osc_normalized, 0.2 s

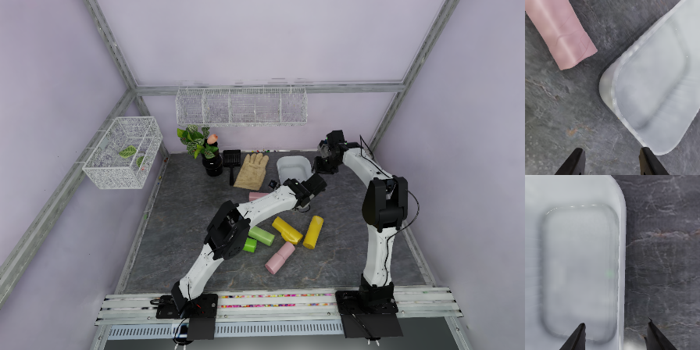R 513 -210 117, 38 25 -89, 8 -97 -23, 40. L 372 -82 115, 59 0 -81, 69 -52 50, 41. Camera -118 53 870, 63 -1 -78, -2 -100 0

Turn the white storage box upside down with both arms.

[0.000, 0.000, 0.000, 0.002, -0.002, 0.000, 0.14, -0.004, -0.003, -0.035, 0.013, 0.021, -0.019, 0.13]
